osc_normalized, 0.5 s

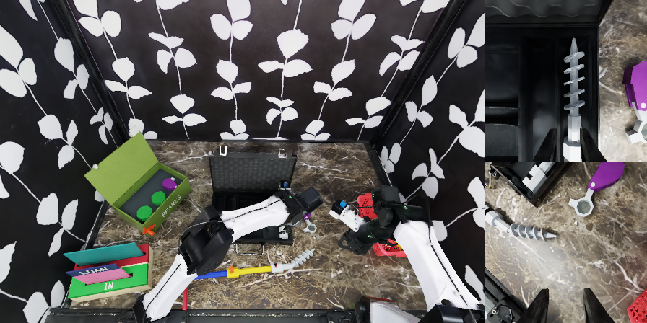R 207 -269 132, 17 32 -93, 66 -74 -13, 32. L 320 -94 67, 44 -1 -90, -2 -100 0, 23. Camera -114 51 893, 64 -1 -77, 0 -100 1

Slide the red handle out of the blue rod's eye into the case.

[0.008, 0.179, -0.027, 0.066, -0.076, 0.139, 0.18, -0.137, 0.325, 0.017, -0.042, -0.108, 0.038, 0.35]
